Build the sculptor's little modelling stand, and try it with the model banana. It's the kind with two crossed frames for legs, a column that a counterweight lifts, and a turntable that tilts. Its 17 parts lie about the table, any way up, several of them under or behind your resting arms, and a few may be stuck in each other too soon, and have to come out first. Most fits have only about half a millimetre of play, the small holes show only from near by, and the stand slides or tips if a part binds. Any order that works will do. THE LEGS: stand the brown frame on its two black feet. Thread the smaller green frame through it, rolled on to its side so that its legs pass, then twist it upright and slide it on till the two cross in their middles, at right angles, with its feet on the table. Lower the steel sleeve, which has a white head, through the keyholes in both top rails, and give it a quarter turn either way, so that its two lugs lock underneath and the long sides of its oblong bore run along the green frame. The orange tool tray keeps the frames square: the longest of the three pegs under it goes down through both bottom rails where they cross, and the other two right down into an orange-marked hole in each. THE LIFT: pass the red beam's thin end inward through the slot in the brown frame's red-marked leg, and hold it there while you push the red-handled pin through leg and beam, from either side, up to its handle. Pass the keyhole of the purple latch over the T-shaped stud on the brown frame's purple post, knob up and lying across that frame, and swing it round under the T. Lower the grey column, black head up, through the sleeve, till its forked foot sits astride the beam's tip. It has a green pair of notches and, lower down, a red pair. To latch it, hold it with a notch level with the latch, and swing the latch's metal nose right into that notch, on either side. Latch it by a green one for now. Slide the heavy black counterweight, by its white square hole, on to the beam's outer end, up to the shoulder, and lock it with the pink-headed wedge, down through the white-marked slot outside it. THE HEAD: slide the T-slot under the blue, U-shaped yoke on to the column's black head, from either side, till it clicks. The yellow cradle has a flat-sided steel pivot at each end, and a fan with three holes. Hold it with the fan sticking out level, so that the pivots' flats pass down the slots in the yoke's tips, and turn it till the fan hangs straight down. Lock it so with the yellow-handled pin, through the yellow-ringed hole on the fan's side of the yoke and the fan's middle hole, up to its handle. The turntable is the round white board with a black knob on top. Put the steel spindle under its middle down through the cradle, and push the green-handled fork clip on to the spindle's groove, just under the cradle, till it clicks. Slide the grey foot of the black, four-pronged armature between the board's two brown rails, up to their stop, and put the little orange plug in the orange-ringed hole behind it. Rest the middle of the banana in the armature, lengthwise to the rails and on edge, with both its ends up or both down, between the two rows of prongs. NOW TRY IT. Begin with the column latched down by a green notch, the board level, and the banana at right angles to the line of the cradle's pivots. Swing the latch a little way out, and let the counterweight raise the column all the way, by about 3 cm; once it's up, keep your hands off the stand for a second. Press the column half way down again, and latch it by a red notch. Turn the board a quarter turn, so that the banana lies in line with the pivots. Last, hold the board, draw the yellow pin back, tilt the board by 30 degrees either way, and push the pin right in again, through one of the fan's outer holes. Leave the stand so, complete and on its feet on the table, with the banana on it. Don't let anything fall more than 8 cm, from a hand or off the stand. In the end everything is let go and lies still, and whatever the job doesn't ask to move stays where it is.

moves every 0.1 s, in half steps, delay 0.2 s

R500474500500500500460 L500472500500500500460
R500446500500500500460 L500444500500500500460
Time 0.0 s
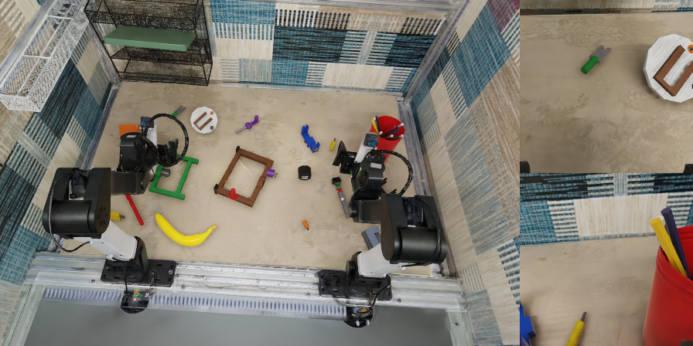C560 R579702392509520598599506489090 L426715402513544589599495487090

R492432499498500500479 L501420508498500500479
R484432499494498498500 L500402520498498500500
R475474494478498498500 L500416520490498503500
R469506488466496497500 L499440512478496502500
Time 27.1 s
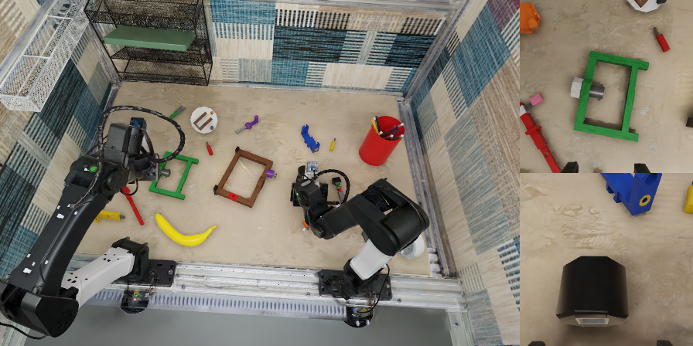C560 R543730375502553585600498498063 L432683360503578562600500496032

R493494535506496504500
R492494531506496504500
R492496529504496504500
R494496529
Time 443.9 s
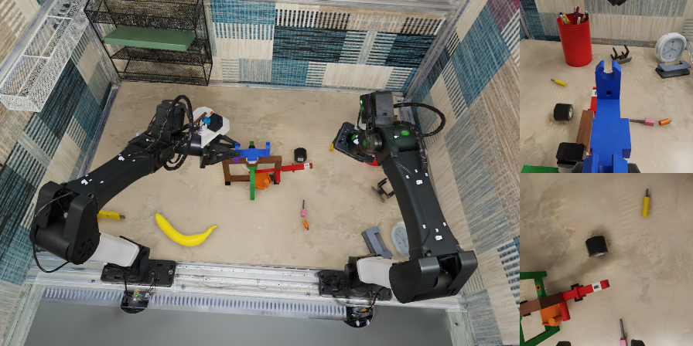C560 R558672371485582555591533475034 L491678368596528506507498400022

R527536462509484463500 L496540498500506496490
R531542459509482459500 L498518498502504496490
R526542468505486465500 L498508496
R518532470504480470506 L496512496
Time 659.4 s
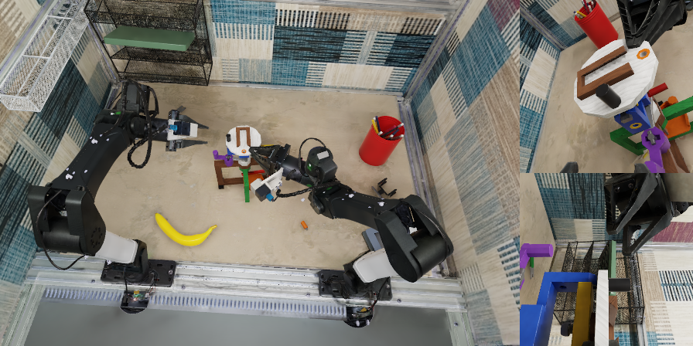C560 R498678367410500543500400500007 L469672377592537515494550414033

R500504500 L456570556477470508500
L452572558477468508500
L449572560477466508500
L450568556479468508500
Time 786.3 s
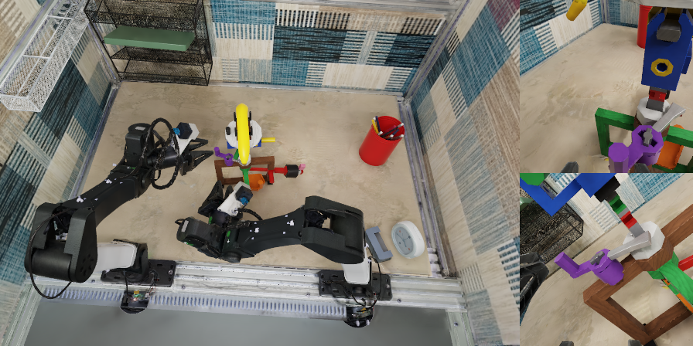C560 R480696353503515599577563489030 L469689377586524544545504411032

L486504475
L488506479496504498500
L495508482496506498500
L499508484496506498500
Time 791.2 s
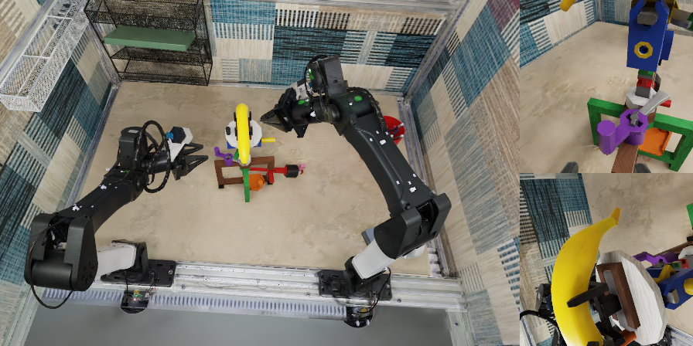C560 R505654377422556527551583477002 L466690374587524542543502410033

R472526502511478511500
R474522500509480509500
R476518498509482509500
R475518494507482507500
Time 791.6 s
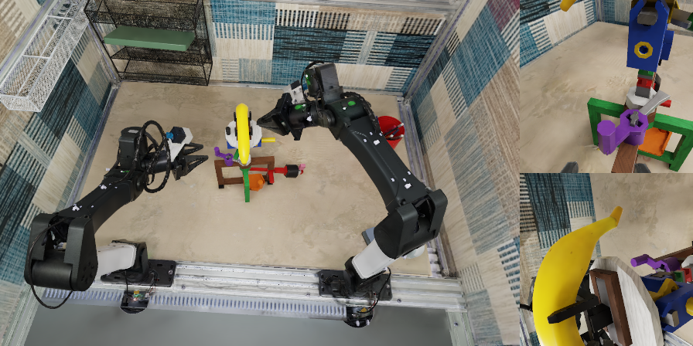C560 R503658377418553524550585484002 L466690374587524542543502410033

R477522492505484508500
R477518490505484508500
R477514490505484508500
R479506490503486508500
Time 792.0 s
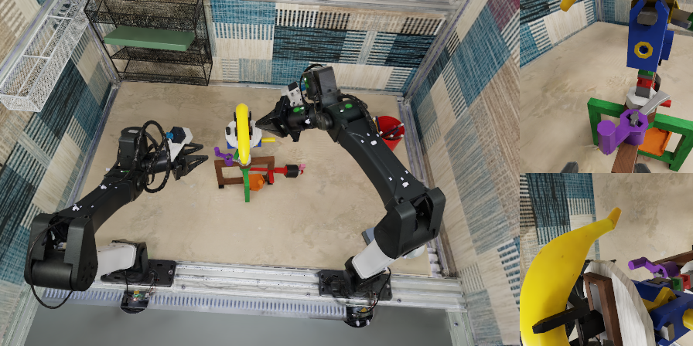C560 R502661378417552523550586488002 L466690374587524542543502410033

R479500490503486508500
R479502488501488508500
R481504487501488508500
R481504487500488506500
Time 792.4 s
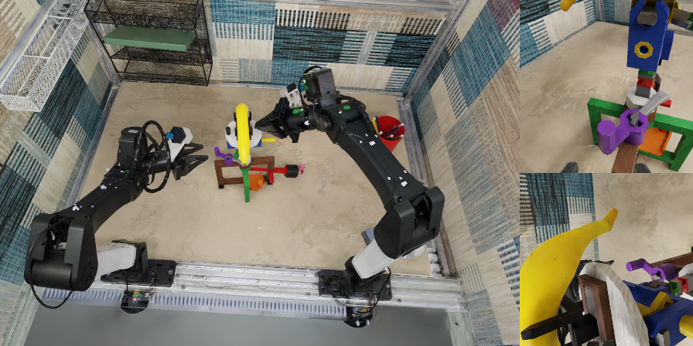C560 R502662378417551523550586490002 L466690374587524542543502410033

R485502489500490506500
R490498495500492504500
R494502498
R498506500
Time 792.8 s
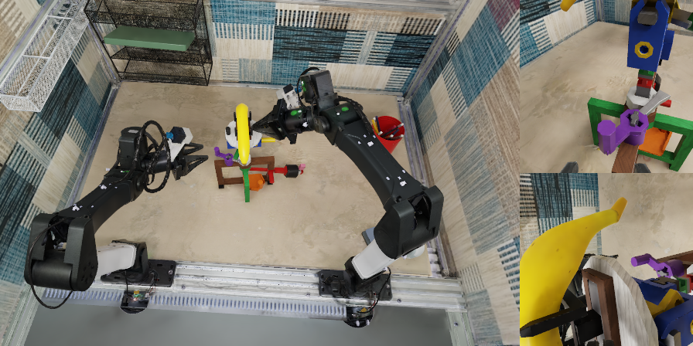C560 R500662376415549520548587493002 L466690374587524542543502410033

R498506504
R498508504
R500506504
hold
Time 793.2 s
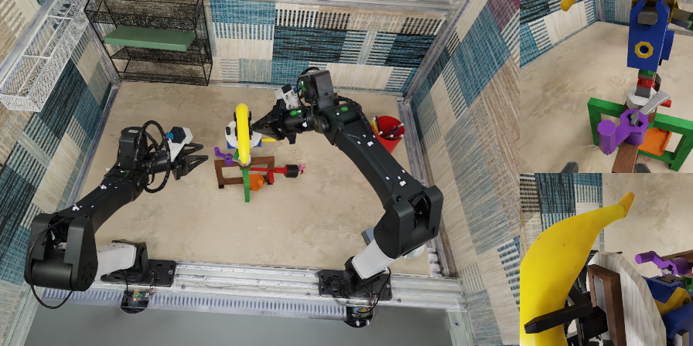C560 R499662376414548518547588494002 L466690374587524542543502410033

hold
hold
R500506502 L517506507498502500495
R500512502 L531510514498502498495
R500514502498500498500 L535510517
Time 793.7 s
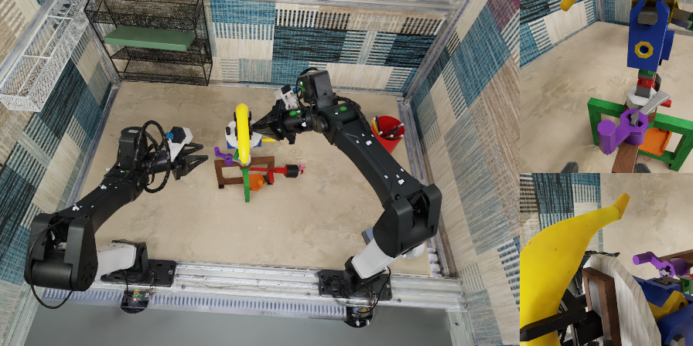C560 R499662376414548518548588493002 L466690374587525542543502410032

R502518502 L534506519
R502518500 L528498520502500498500
R502518500 L526496520
R502516500 L521494516
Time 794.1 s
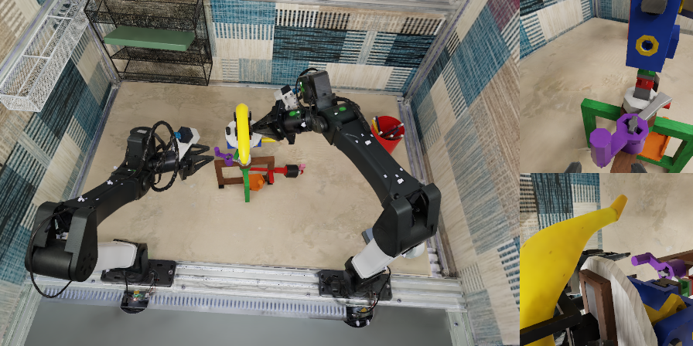C560 R499663376414548517548588493002 L470693375588526541542499409029

R502512502 L520488519
R500510502 L520486519506500498500
R502512502 L524488520506502498500
R502512500 L522486518506502498500
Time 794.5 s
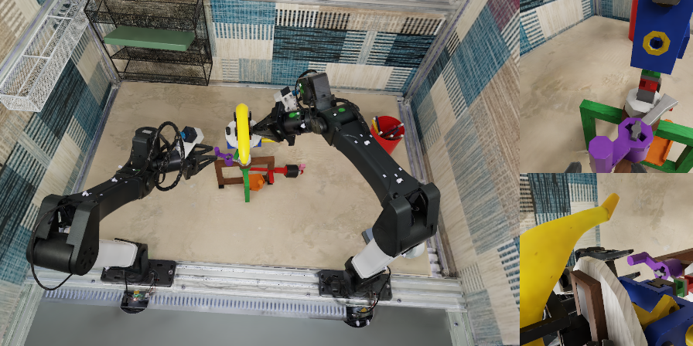C560 R499665376414549517548587493002 L472694376587526541543498410029

R502516500 L515482517506502498500
R502514500 L511480513508500497500
R502512500 L511482513508500497500
R502510500 L511484511506502498500
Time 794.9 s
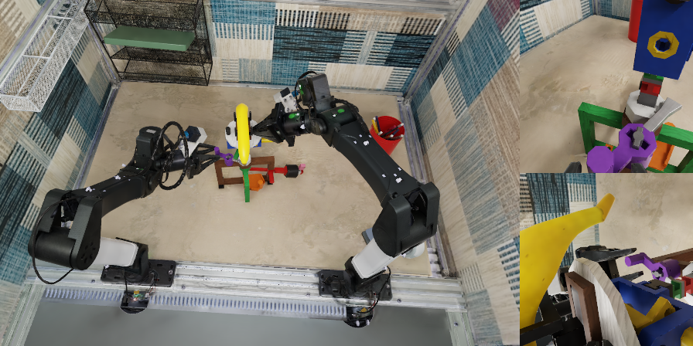C560 R499666376414549517548587492002 L474695377588527540542498409029

R502510498 L511484509
R504510498 L507488507
R504512498 L504490504
R504510498 L504496502
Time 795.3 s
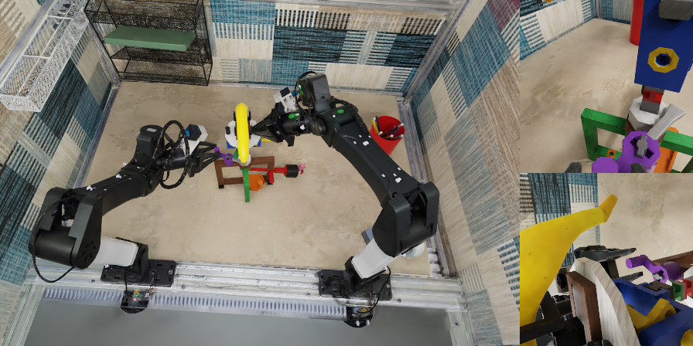C560 R499666377414548517548588494002 L474694378588525541542499409029

R504508498
hold
hold
hold
